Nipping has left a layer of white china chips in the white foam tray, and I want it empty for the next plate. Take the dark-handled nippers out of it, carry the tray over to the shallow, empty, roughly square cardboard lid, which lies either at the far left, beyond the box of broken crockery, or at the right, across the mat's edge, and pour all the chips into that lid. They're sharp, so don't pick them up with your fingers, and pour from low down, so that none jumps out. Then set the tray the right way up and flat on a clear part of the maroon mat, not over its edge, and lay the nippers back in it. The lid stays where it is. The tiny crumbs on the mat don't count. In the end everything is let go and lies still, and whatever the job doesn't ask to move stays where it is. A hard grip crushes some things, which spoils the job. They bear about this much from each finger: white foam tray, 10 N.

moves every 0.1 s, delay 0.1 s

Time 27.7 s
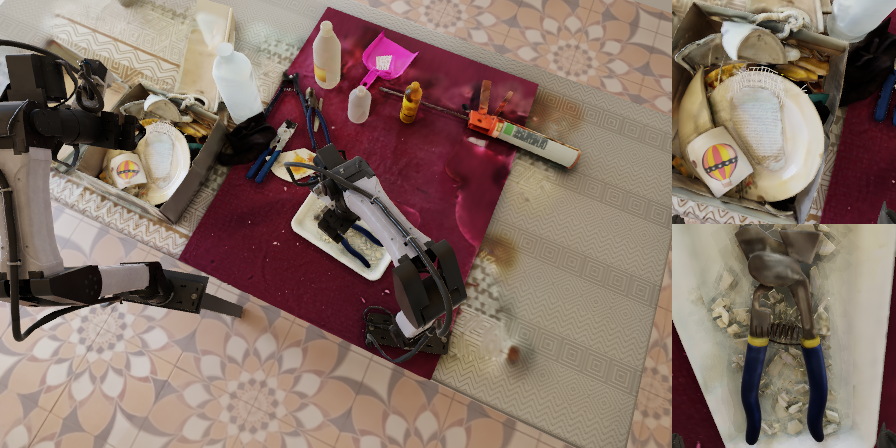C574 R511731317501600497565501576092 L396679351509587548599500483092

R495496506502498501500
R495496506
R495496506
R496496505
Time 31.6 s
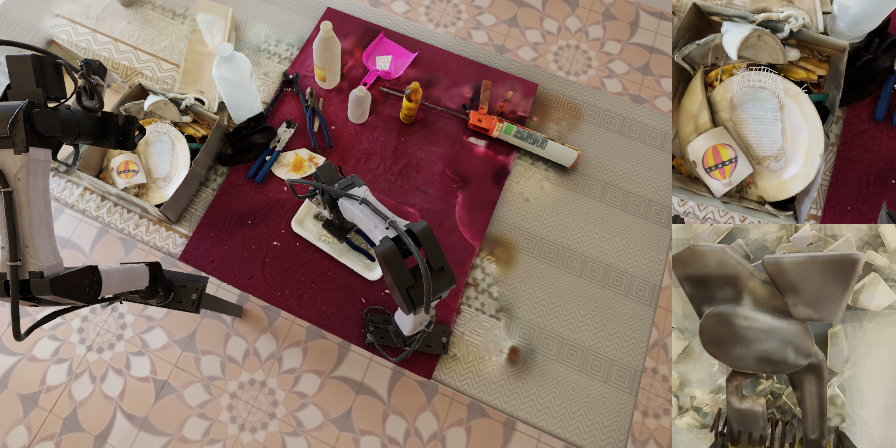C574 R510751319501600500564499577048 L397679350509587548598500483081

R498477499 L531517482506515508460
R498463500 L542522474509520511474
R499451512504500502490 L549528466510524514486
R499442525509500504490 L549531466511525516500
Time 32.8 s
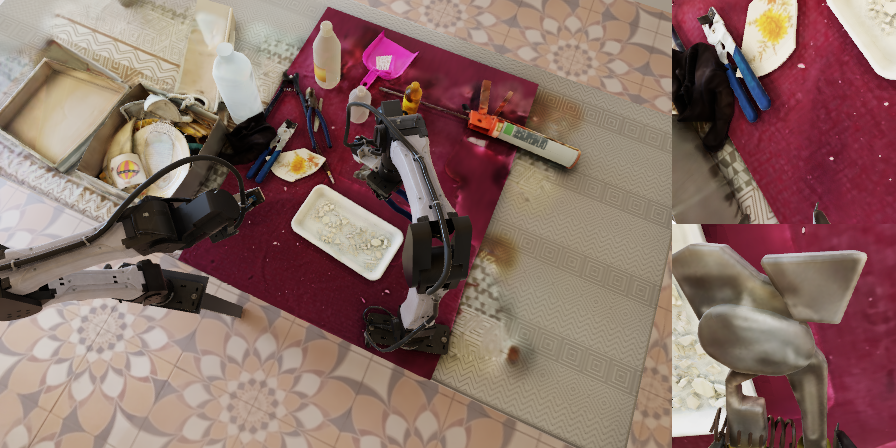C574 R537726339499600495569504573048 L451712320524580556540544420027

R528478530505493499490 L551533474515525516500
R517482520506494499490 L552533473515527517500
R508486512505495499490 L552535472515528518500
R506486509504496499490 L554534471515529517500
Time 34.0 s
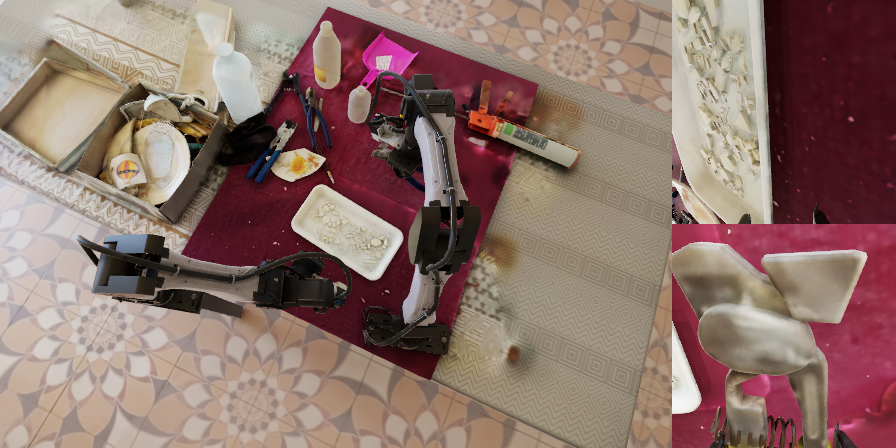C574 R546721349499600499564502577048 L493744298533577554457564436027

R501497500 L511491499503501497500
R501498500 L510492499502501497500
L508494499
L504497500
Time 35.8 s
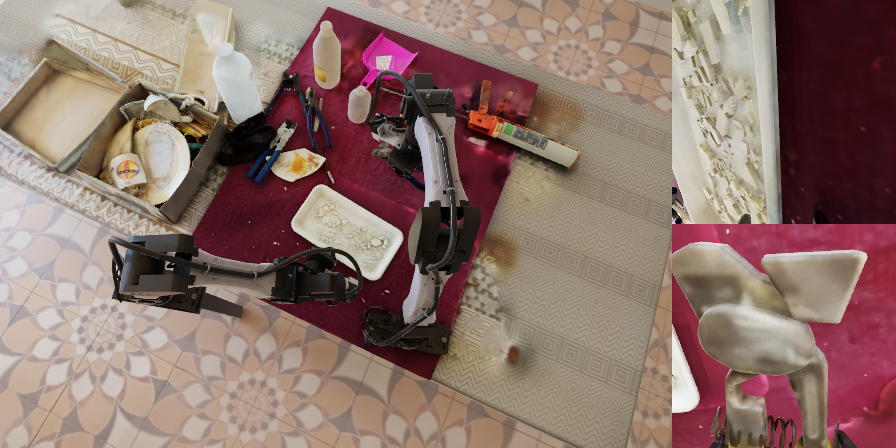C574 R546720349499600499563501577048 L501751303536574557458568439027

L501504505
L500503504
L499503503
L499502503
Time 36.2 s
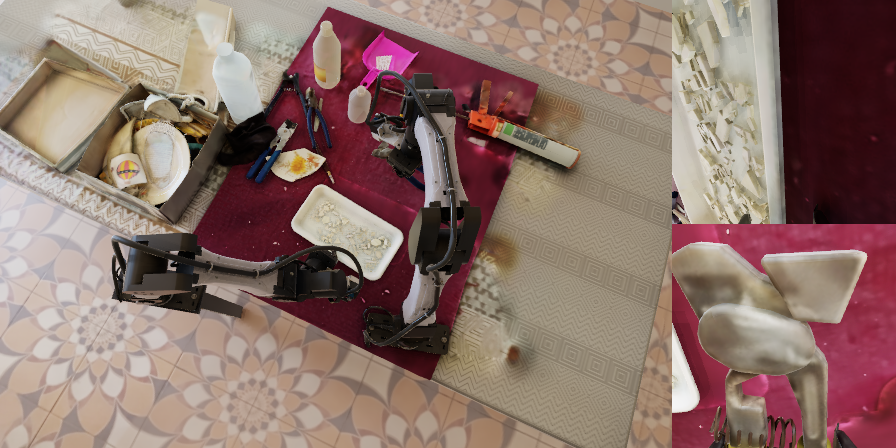C574 R546720349499600499563501577048 L502751304537574557457568440027

L499502503
L499502503498499500490
L499501501499500500490
L500501500499500500495
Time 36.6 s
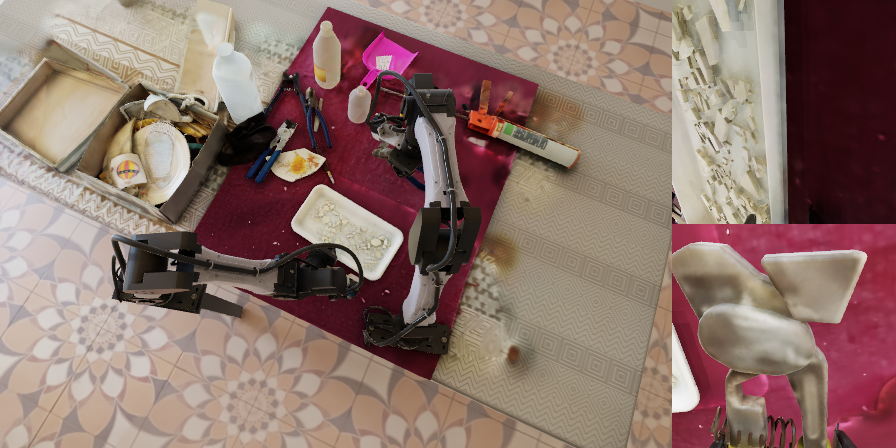C574 R546720349499600500563501577048 L502752305536574556458567439020

hold
hold
hold
hold
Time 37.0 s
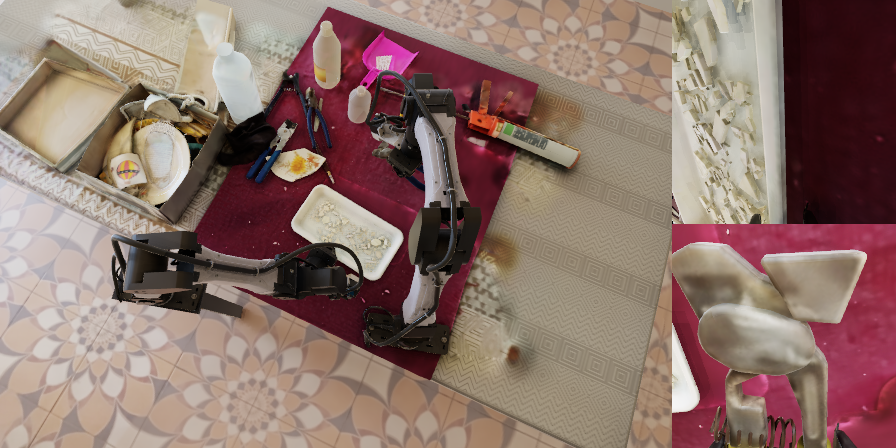C574 R546720349499600500563501577048 L502752304536575555457566438017

hold
hold
hold
L499500500500500500494
L499500500500500500494
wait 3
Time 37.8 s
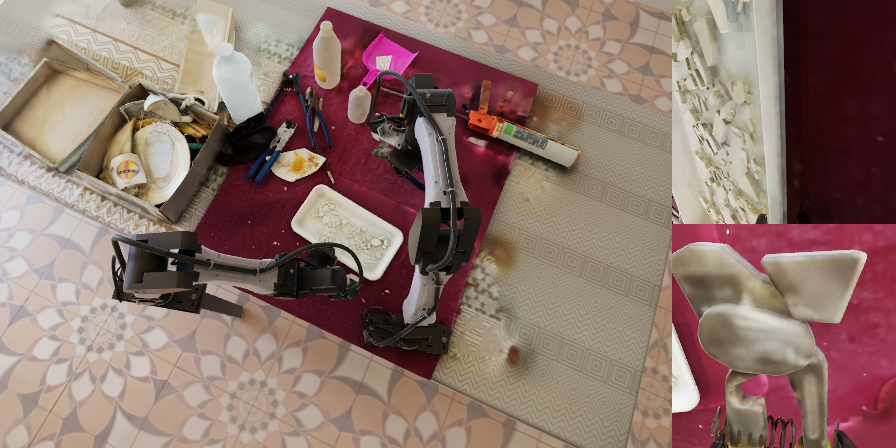C574 R546720349499600500563501577048 L502752304536575555457566438012

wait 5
L499500500500500501494
L499500500500500501494
hold
hold
hold
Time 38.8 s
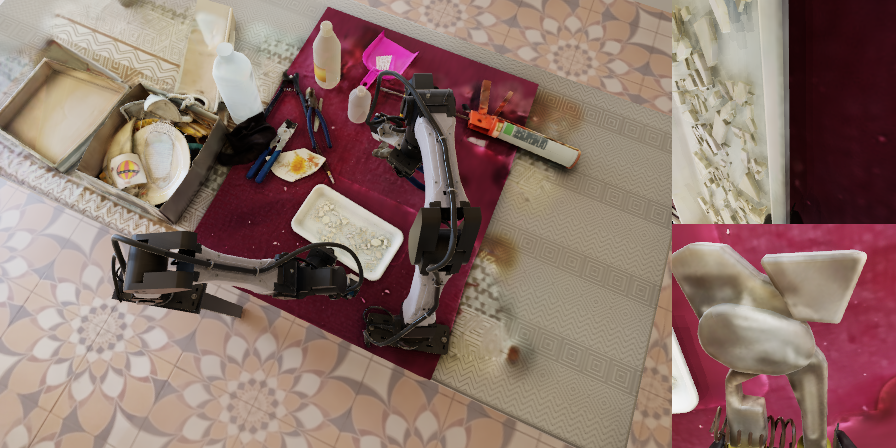C574 R546720349499600499563501577048 L502752305536575556458566438005

hold
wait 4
L501494500
L501488500
L501480500
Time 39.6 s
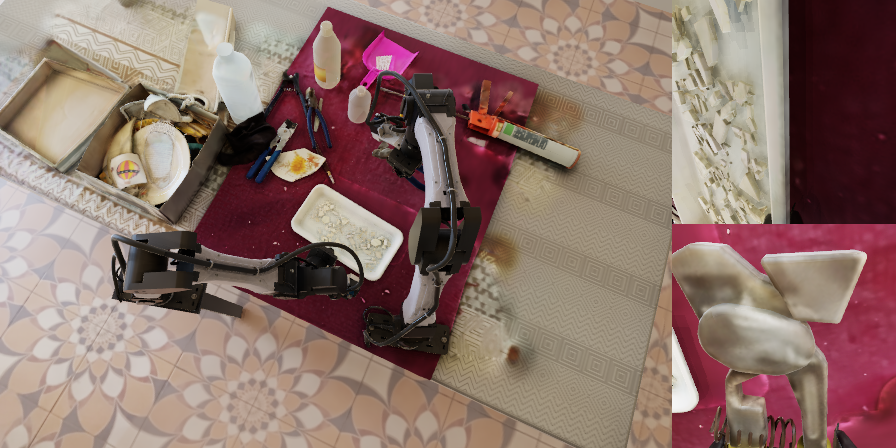C574 R546720349499600499563501577048 L502752304535575555457566438005

L502471500
L504471500500500496500
L508473500500500494500
L509477501501500493500
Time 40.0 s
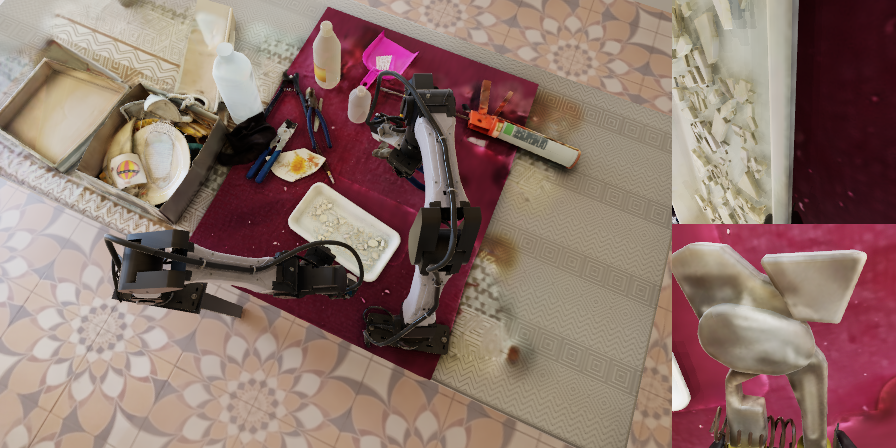C574 R546720349499600499563501577048 L499749304532577555453563438005

L509480501501500494500
L508480501501500494500
L508481501501500494500
L508481501501500493500
L508481501501499493500
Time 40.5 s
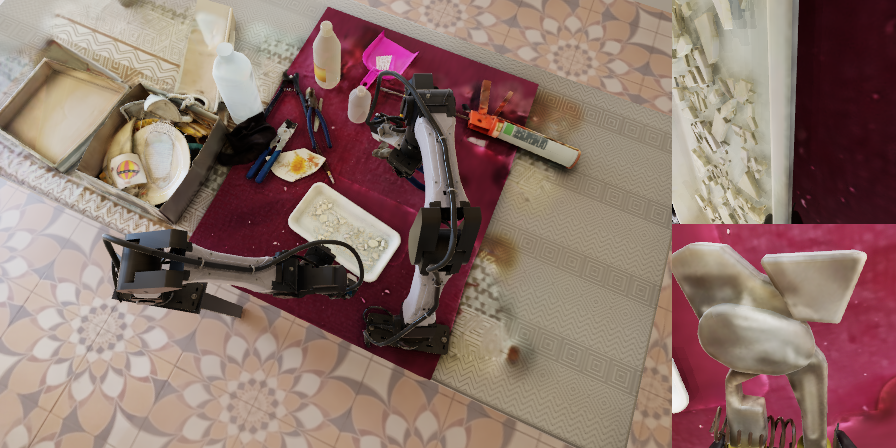C574 R546720349499600499563501577048 L500748304532577555453563438005

L507483501501499494500
L506490501501499496500
L503495501
L501498502
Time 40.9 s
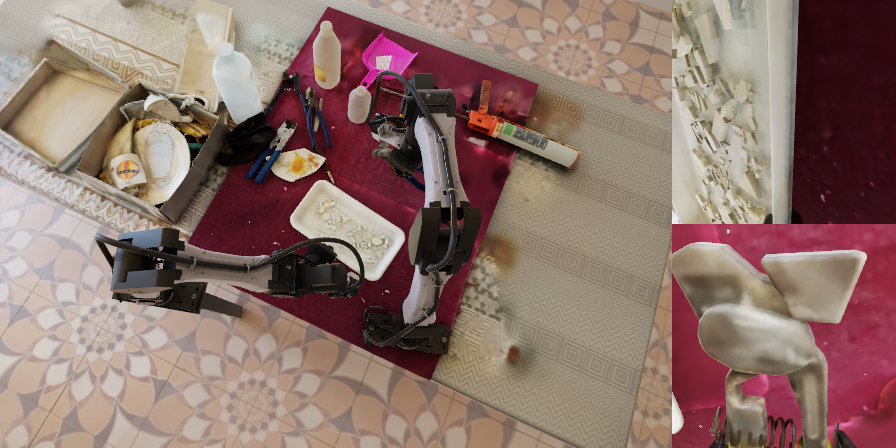C574 R546720349499600499563501577048 L501744304536576555456565438005

hold
hold
hold
hold
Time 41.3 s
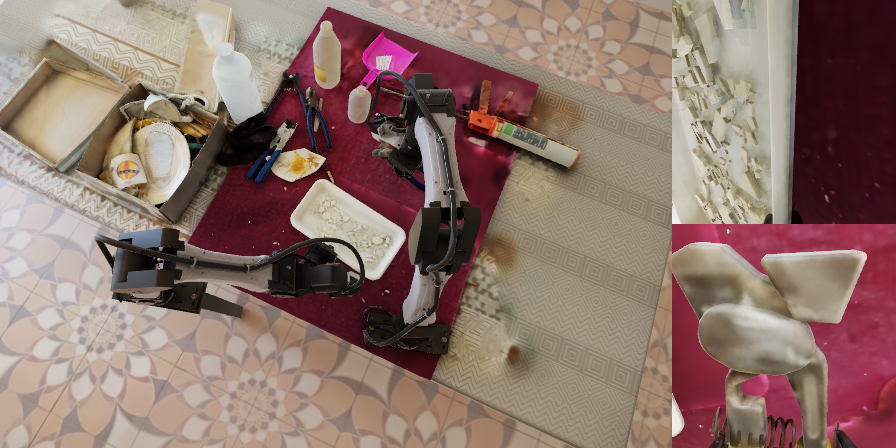C574 R546720349499600499563501577048 L502744304536575555457566438005

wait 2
L498495502
L495489505
L486479515500496500500
L476473524500494501500
L464468535500491501500
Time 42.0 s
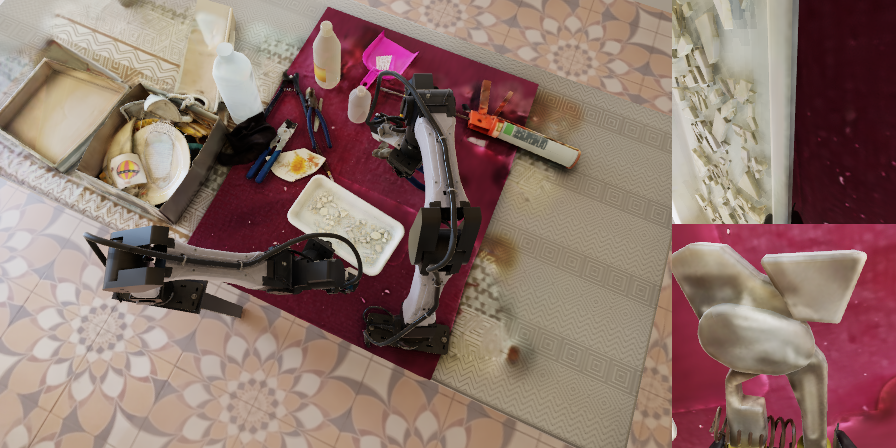C574 R546720349499600499563501577048 L499738307535575557459567437005

L456466541500490501500
L446469543500489503500
L441475541499489505500
L439479537498489506500
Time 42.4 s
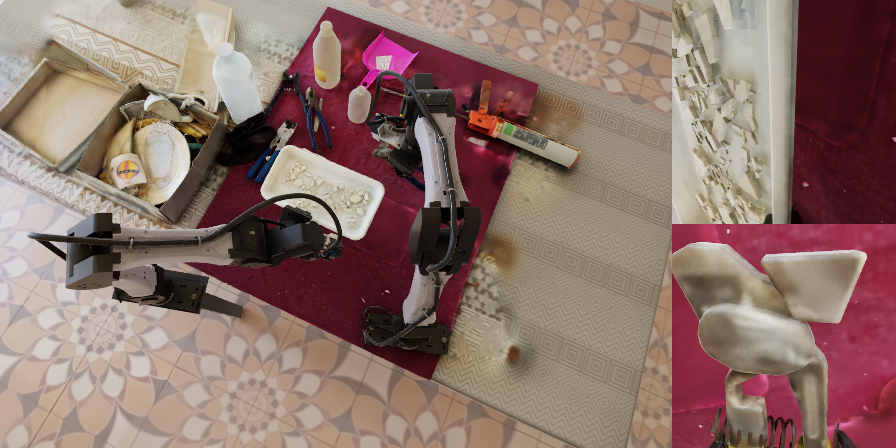C574 R546720349499600499563501577048 L486722322530573562472569433005

L440480535498489506500
L440480533498489505500
L442478532497489505500
L444476533497489504500
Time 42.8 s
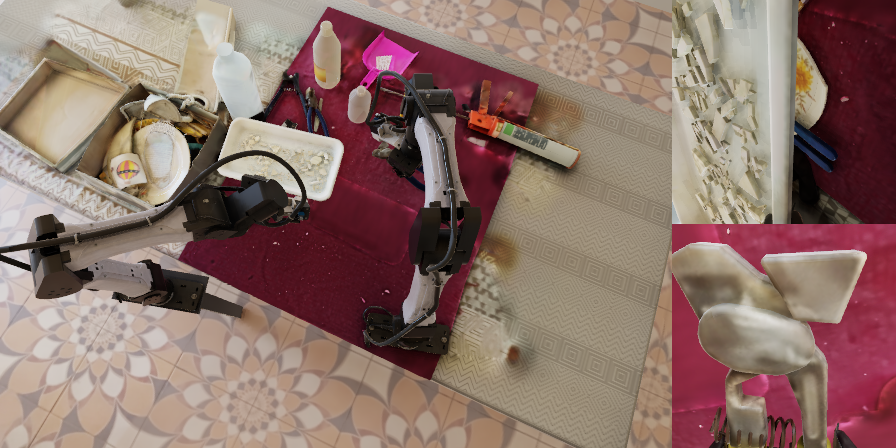C574 R546720349499600499563501577048 L464710335517573567484569429005

L449471534497489503500
L452467536497490501500
L453466537497490501500
L454469539497490502500
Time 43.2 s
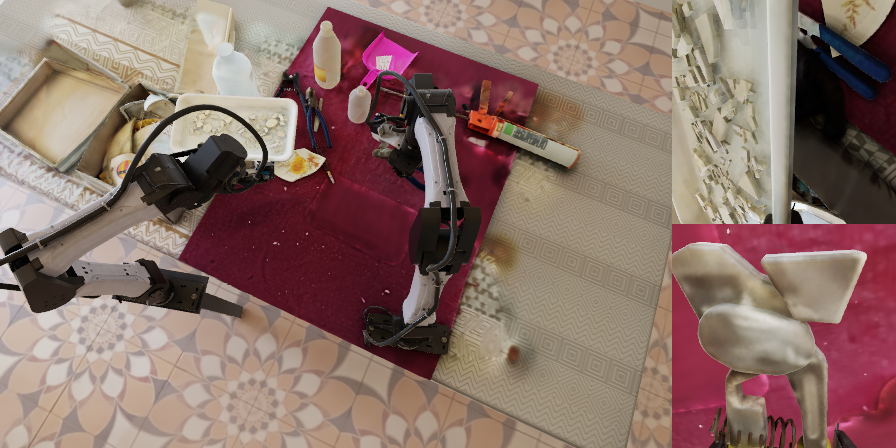C574 R546720349499600499563501577048 L443698348502573568498568427005

L456471539497491502500
L456480543496491502500
L457491546494492503500
L455504547492493501500
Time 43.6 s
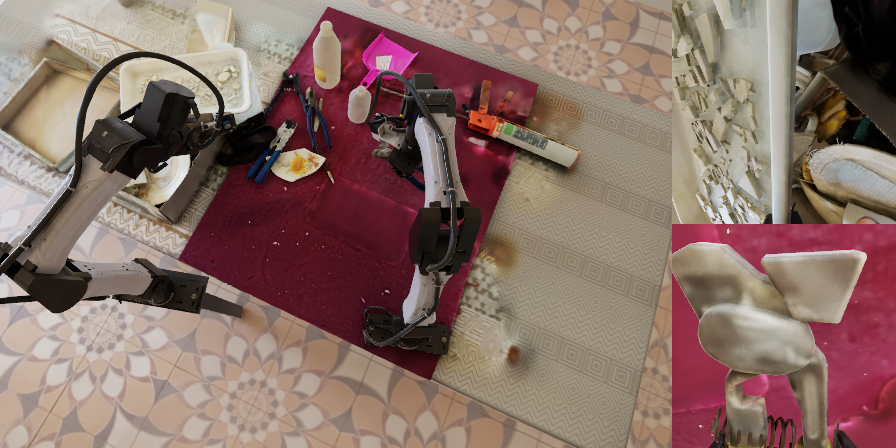C574 R546720349499600499563501577048 L424683362490571570513570430005

L454511548492494499500
L453519548492494495500
L454523549493495492500
L453531546493496490500
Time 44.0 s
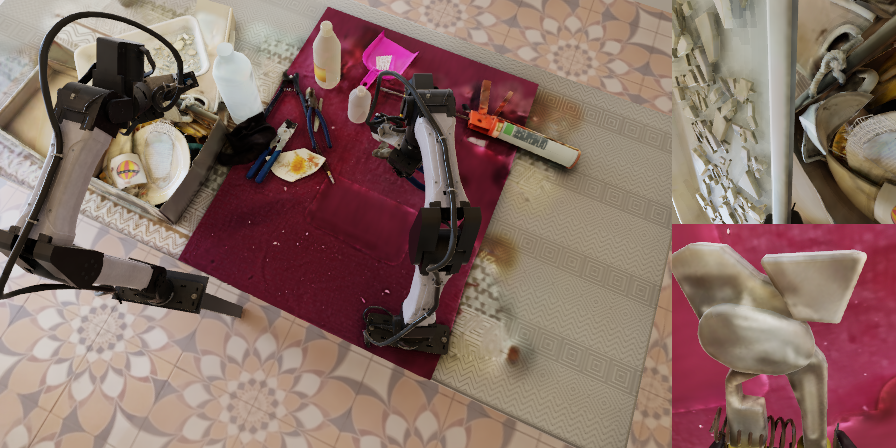C574 R546720349499600499563501577048 L402682378480573566527568432005

L453535544494497489500
L453540540495498489500
L453543538496499488500
L453548534496499488500
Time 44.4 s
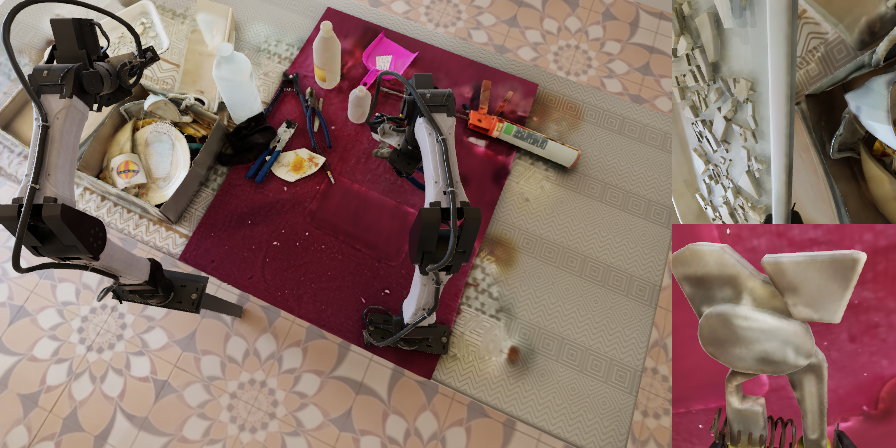C574 R546720349499600499563501577048 L380690390478575563542565437005

L454553532496499488500
L460555527496500489500
L466557522496501489500
L478551516496503491500
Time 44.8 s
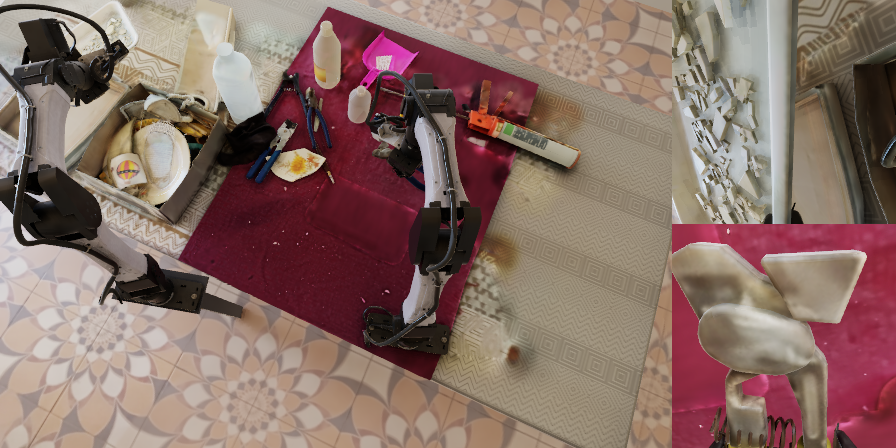C574 R546720349499600499563501577048 L360702399478576561554562443005

L487547511496504492500
L499539506495505493500
L505535502494505494500
L508533500494506494500
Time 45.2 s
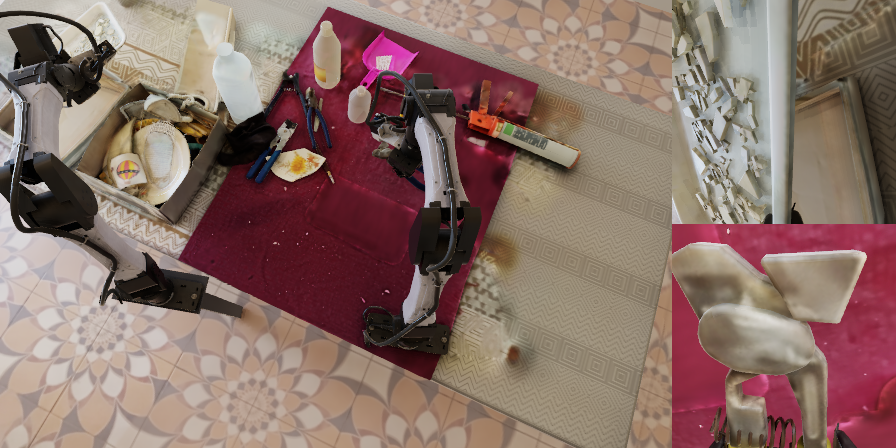C574 R546720349499600499563501577048 L352707403479575563557562446005

L508532500494505495500
L508532499493505495500
L508532499493505495500
L507527499494504496500
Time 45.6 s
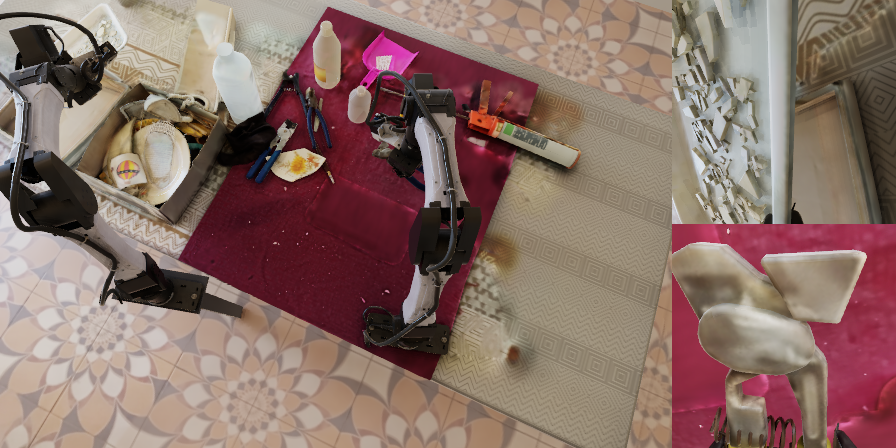C574 R546720349499600499563501577048 L353709403481576562557560444005

L505517498496503497500
L502505499
hold
hold
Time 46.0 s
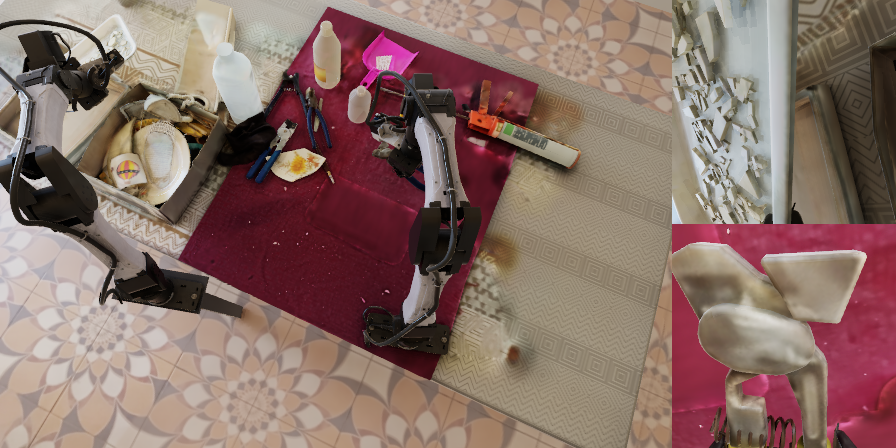C574 R546720349499600499563501577048 L355715403486579559557556440005

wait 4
L499500501501499498500
L498501501501499496500
L496504502502499492500
L496507503503498488500
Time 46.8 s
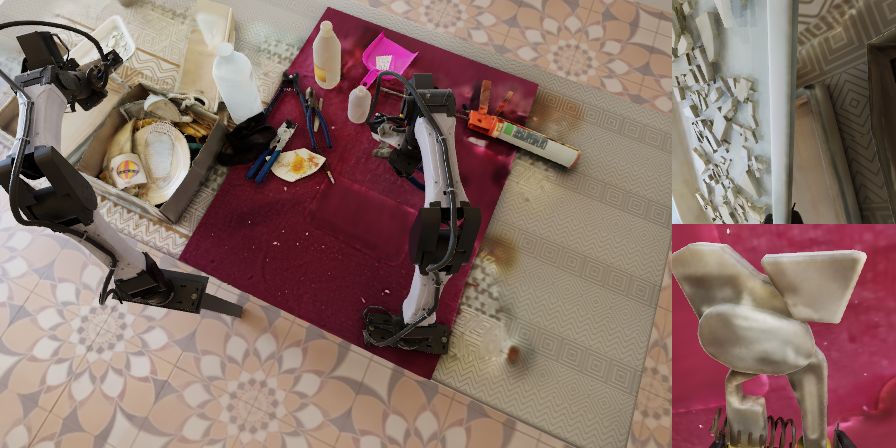C574 R546720349499600499563501577048 L354715402487579559558554440005

L495508504504497484500
L496507505505497481500
L496506505505497480500
L496503506505497480500
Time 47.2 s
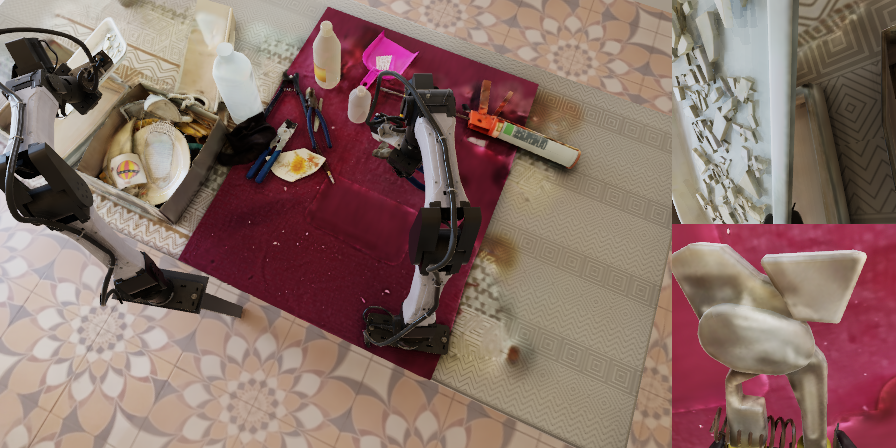C574 R546720349499600499563501577048 L351719402496579561567547443005

L495497507506497480500
L493490508508497480500
L492483508509498480500
L491480508508498480500
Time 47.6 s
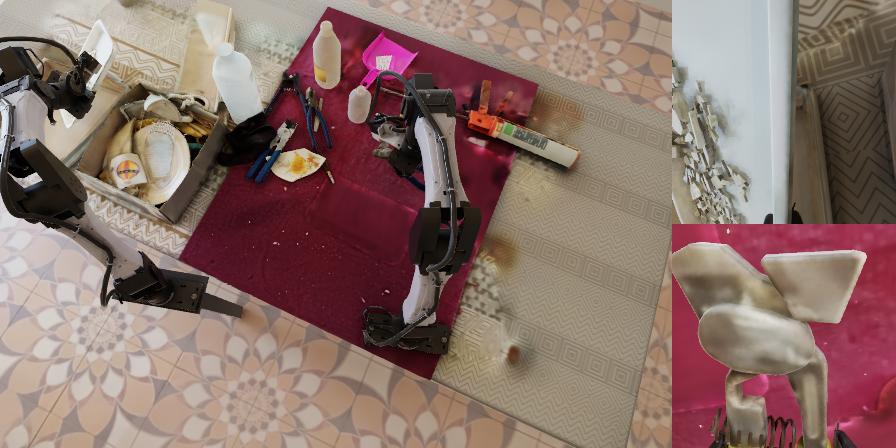C574 R546720349499600499563501577048 L347722401509577563578534448005

L492480507508499480500
L491480506508499480500
L490479505508499480500
L489478504508498480500
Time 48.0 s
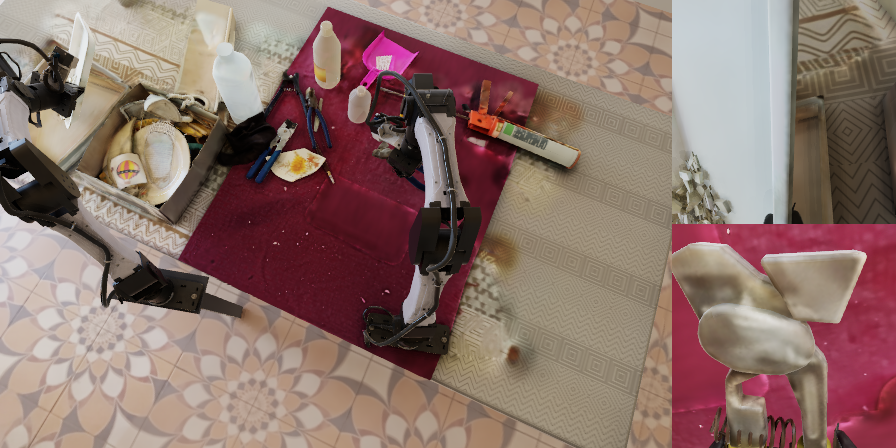C574 R546720349499600499563501577048 L342718402520570568585522453005

L489474504509498479500
L488472503509498478500
L485469501510498475500
L483467500510498473500
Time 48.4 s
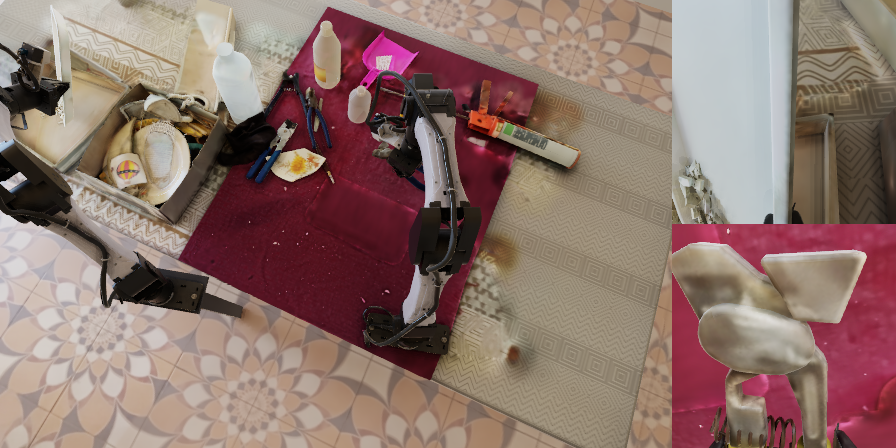C574 R546720349499600499563501577048 L336713401529560575590508458005

L482467499510499472500
L483468498511499472500
L488474498509500475500
L492479498507500478500
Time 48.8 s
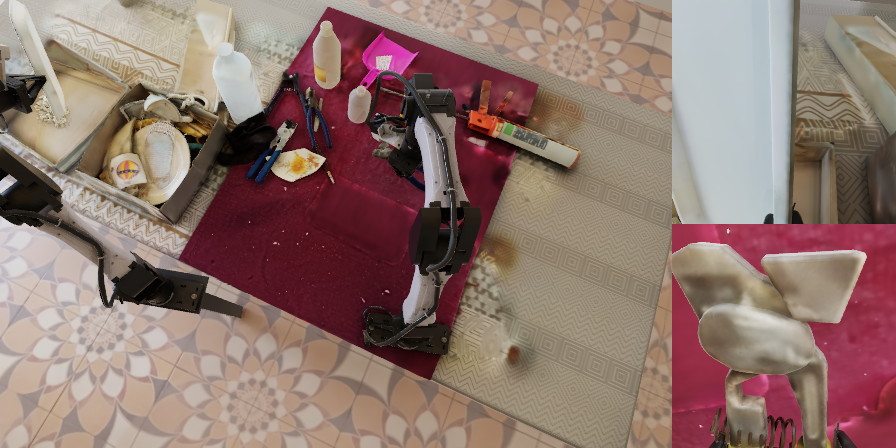C574 R546720349499600499563501577048 L327705400538543582592490463005

L498484501505501485500
L502489502503501490500
L503493502502501494500
L502496502501501496500
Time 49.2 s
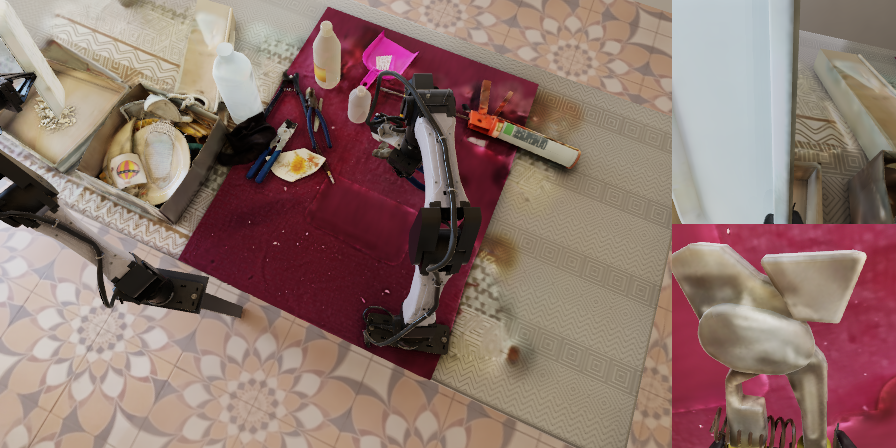C574 R546720349499600499563501577048 L325701399542534584590479463005

L502498501501501497500
L502498501
L501499501
hold
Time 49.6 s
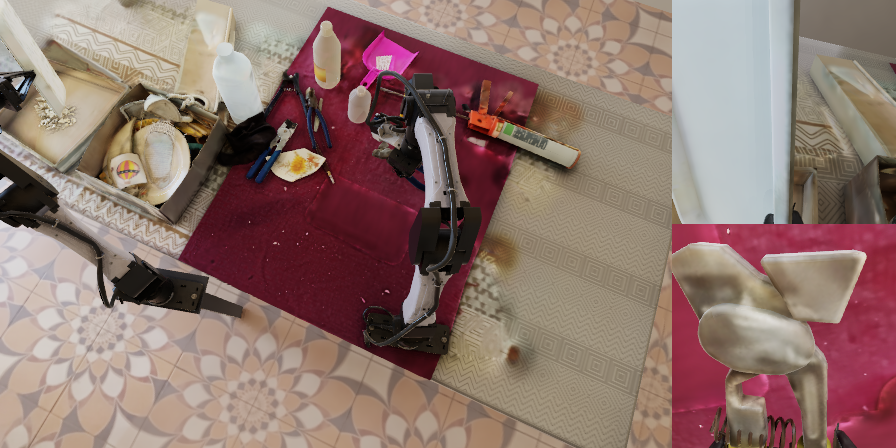C574 R546720349499600499563501577048 L326700399544532584590478462005

hold
hold
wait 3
L507497500499501502500
L514493500498502504500
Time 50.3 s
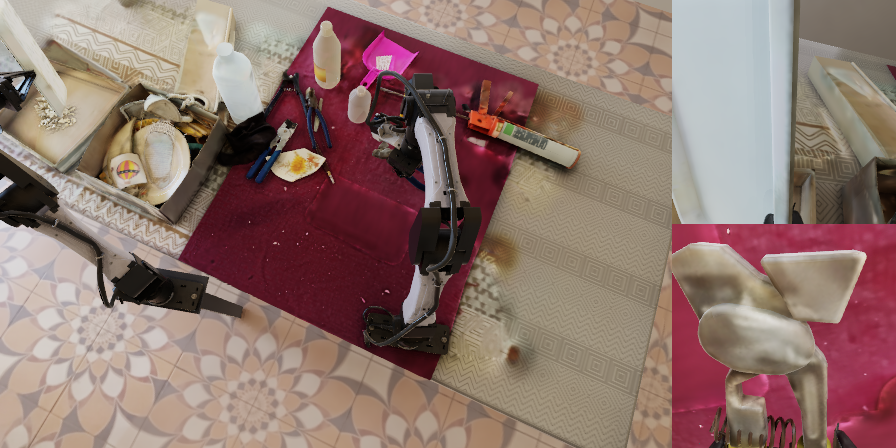C574 R546720349499600499563501577048 L326700399544531584589477462005

L533487497497504511500
L549478497497507519500
L570468492497510527500
L579462487499512533500
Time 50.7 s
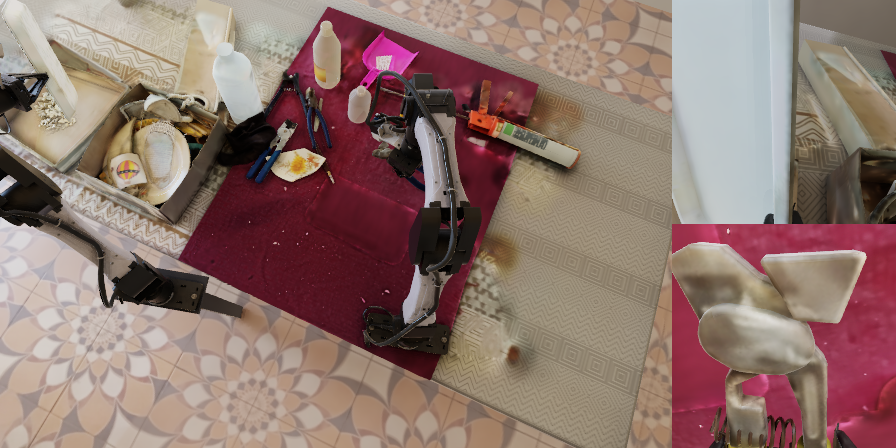C574 R546720349499600499563501577048 L335701399547539579588477459005

L580465480499512536500
L576474476497511537500
L572482471496510537500
L569486468497509538500
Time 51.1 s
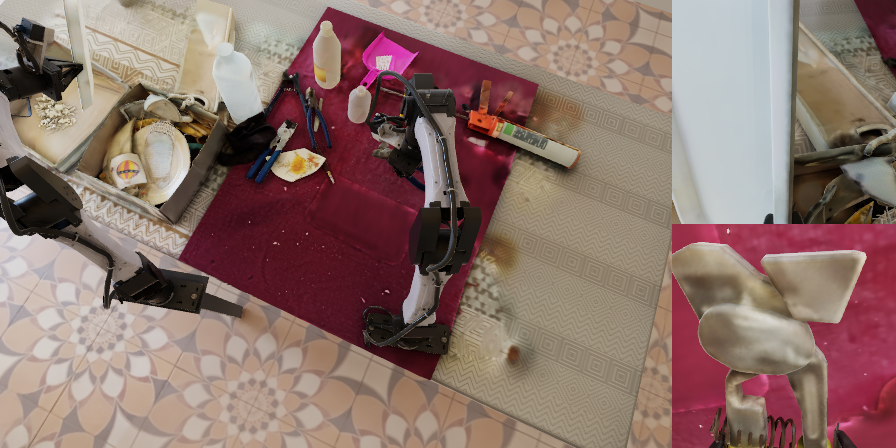C574 R546720349499600499563501577048 L364689396544555571584502445005

L565487463498509539500
L562487460498509540500
L558490457500509541500
L555495456501509542500
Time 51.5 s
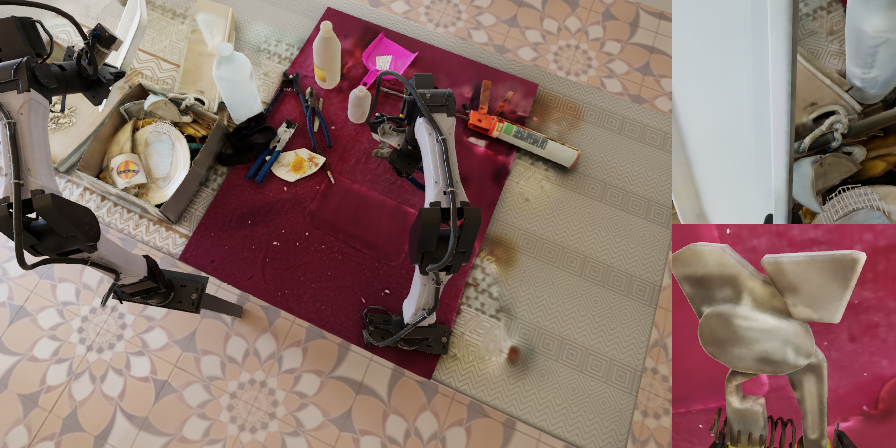C574 R546720349499600499563501577048 L392684386533571563568528432005

L550501452503508544500
L546504451505508546500
L540508450507507544500
L536509452510507542500
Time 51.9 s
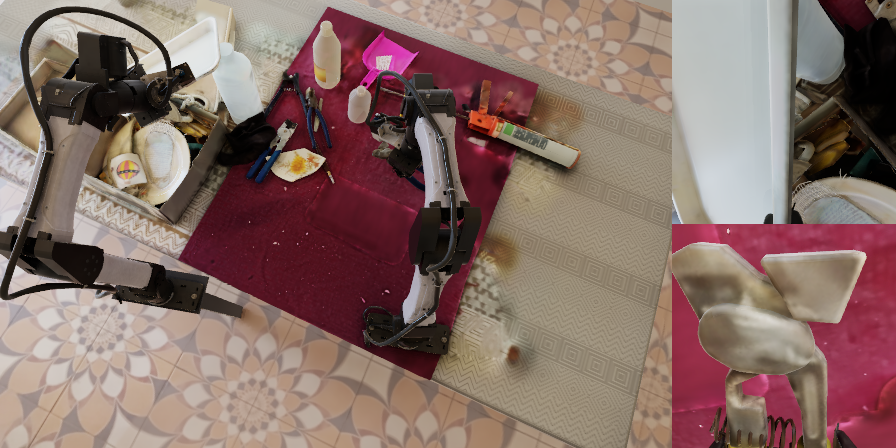C574 R546720349499600499563501577048 L419684372516579559537551422005

L531516453510507533500
L529521455510507524500
L529527457509507515500
L533530459509508508500
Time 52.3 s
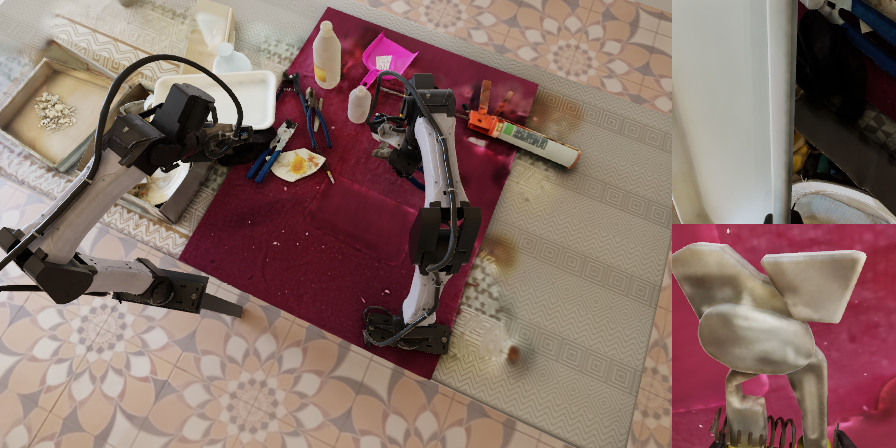C574 R546720349499600499563501577048 L438693356503579561503561421005

L536533459507509504500
L538535460506510502500
L539535460505511501500
L540538460504511502500
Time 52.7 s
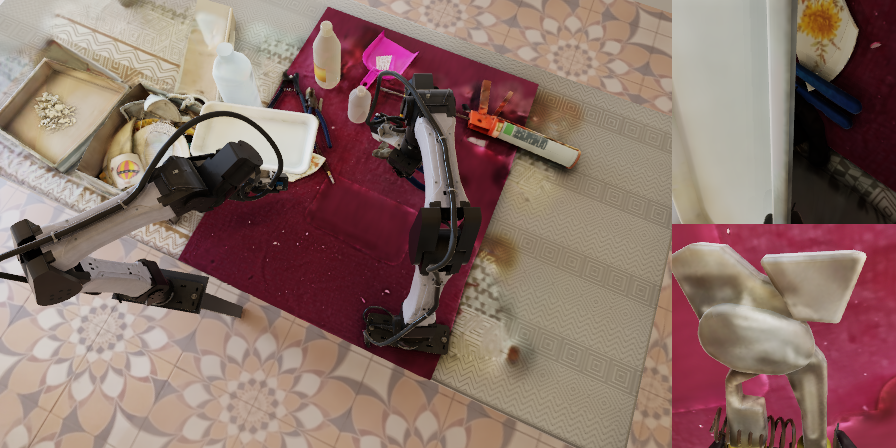C574 R546720349499600499563501577048 L457705341513577563487564424005

L541543460503511503500
L542545460503511504500
L540544459503511504500
L539543458504511503500
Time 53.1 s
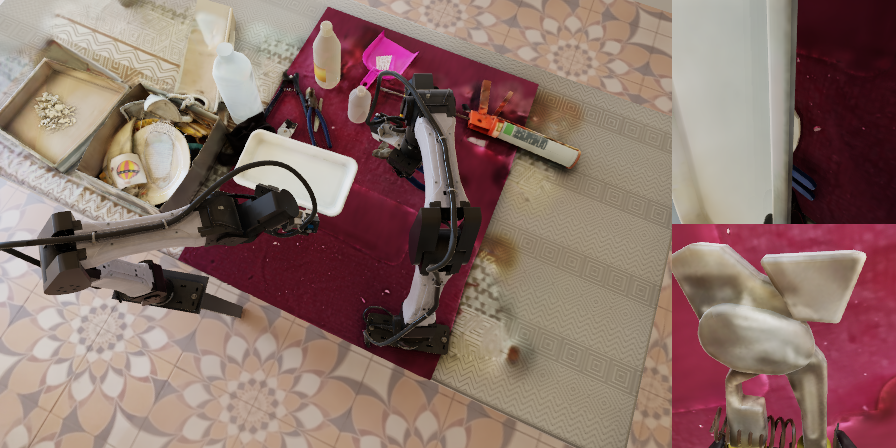C574 R546720349499600499563501577048 L476719327525576560474565428005

L535543457504510503500
L532544456504510503500
L524544463504507503500
L516545471504505502500
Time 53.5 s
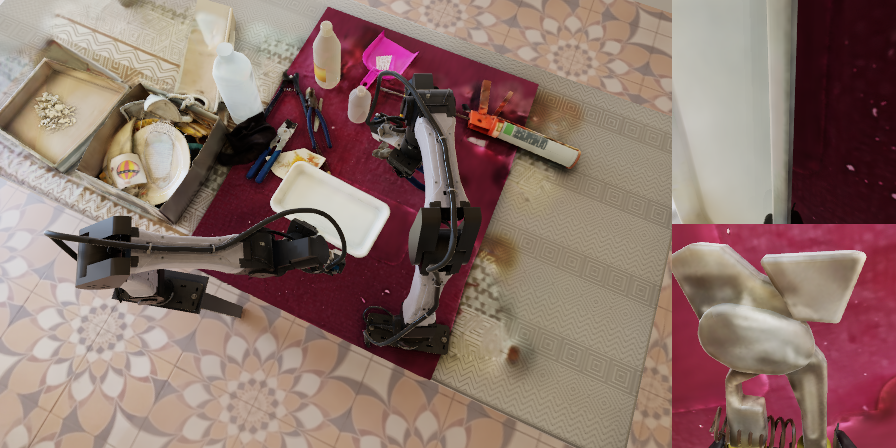C574 R546720349499600499563501577048 L493734311534576555463564433005

L504542485505502502500
L495539494505500503500
L490528501505498503500
L490519503505498503500
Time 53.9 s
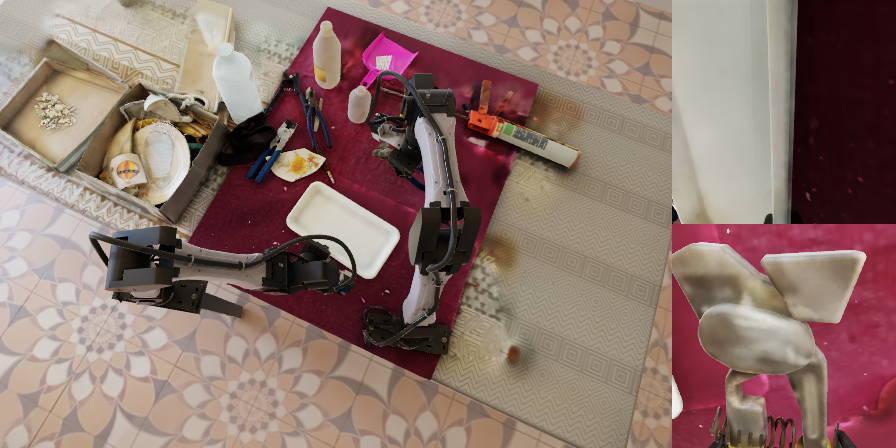C574 R546720349499600499563501577048 L498748305537576553459564435005

L491509503505498502500
L491504502504498502500
L490503502504498502500
L490503502504498502500
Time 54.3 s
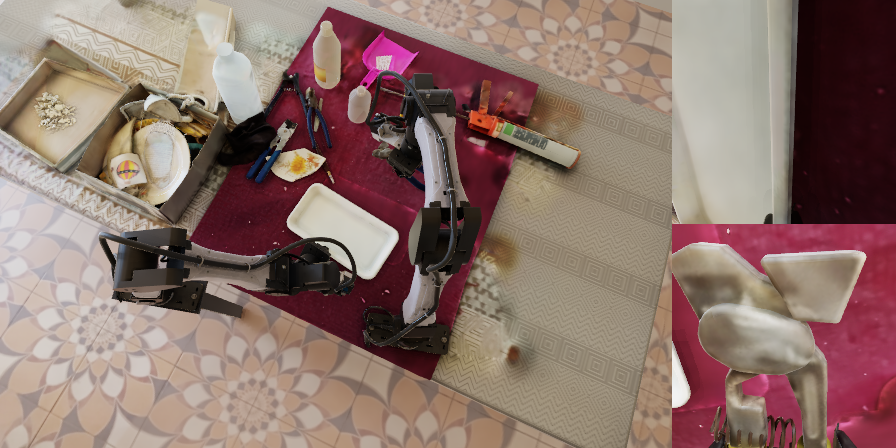C574 R546720349499600499563501577048 L498751305537576553459565436005

L490503501504498502500
L490503502504498502500
L492502502503498501500
L495501502
L495501502
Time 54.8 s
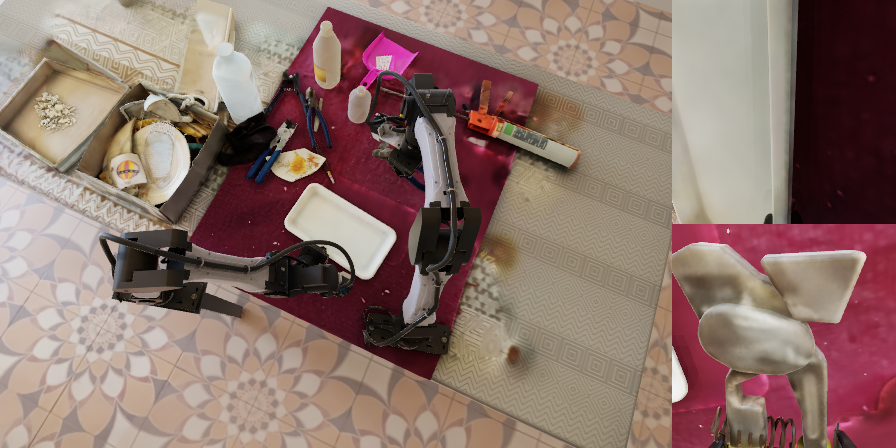C574 R546720349499600499563501577048 L497752305535575556459566437005

L497501501
L498500500
L498500500
hold
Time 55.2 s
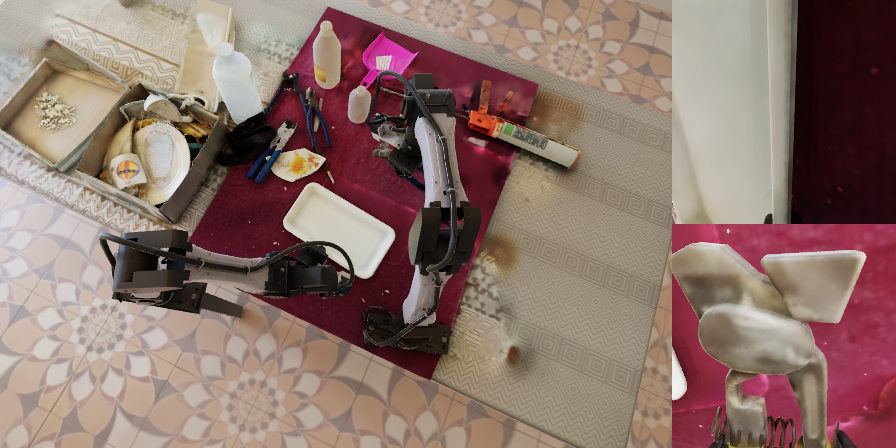C574 R546720349499600499563501577048 L496752306535575557460567437005

L499500500500501501525
L499499500500501501525
R492503496 L501493499500501500512
R484506491500499500490 L501492497
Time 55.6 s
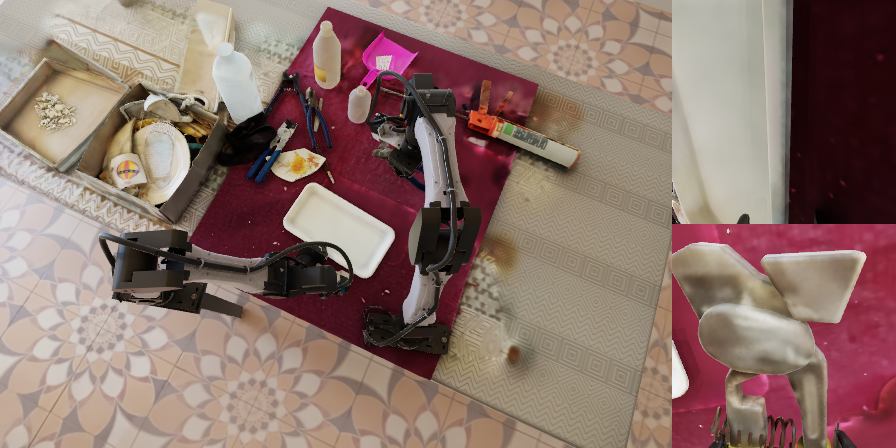C574 R546720349499600499563501577048 L495752306534574558460567438028

R466512479500497500490 L500485494
R449514473501496500490 L501478490
R436516465501495500490 L496468485498501496500
R434519463501496500490 L494459480498501493500
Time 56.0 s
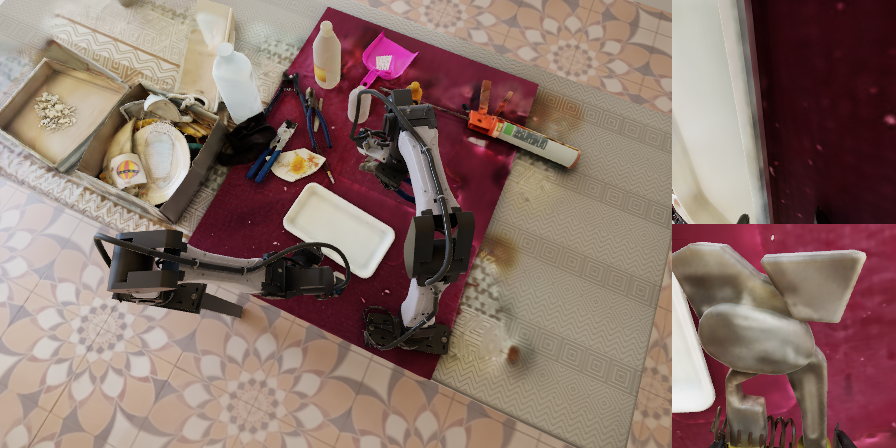C574 R536726341500600498559501580048 L491751305529576558455564438028

R435522461500498500490 L481453481498500491500
R436523461500499500490 L466455484499499492500
R442526465500500500490 L469466490499498494500
R449527468500501500490 L481473495500498493500
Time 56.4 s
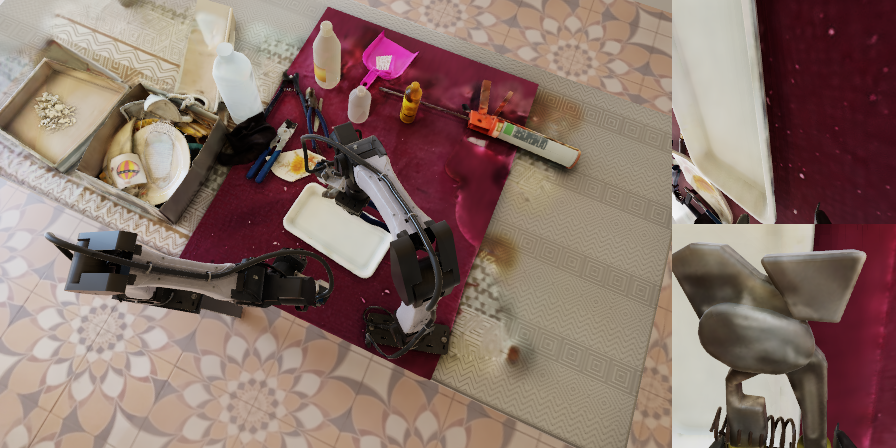C574 R514734328501600499552501586048 L481740299531577556454564438028

R467532478 L494483498500498494500
R480536485500504500490 L498489499501499496500
R491536491499503500490 L502491500501499496500
R497535493497502499490 L503491500501499496500
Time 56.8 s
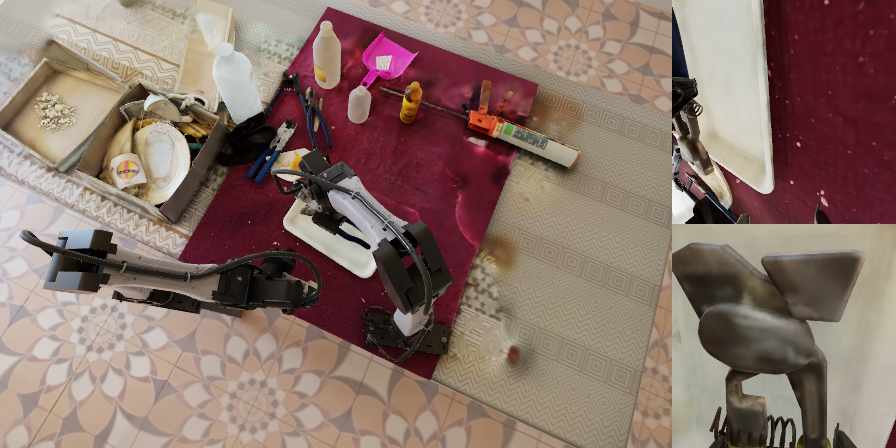C574 R503743322499600502552499586048 L477736298532576556456564437028

R498530494496501498490 L503491500500499496500
R499526493496501498490 L503491500500499496500
R499519494497500498490 L503492500500500496500
R498514495497500499490 L503494500
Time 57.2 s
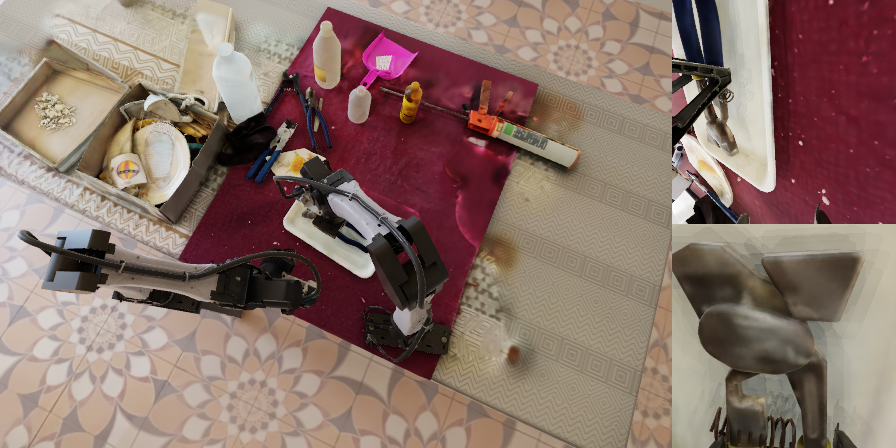C574 R503749322499600502553499585048 L477735298533576556458565437028

R498512495497500499490 L503497500
R498511495497500499490 L502499499
R498511495497500498490
R498511495497500498490
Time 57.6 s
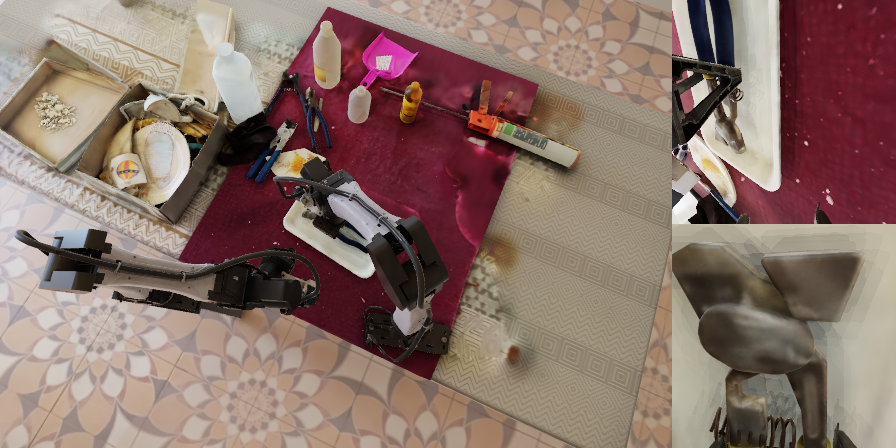C574 R503750322499600502553499585048 L478734298534575556459566437028

R498509495497500499490
R499505497
R499502499
hold
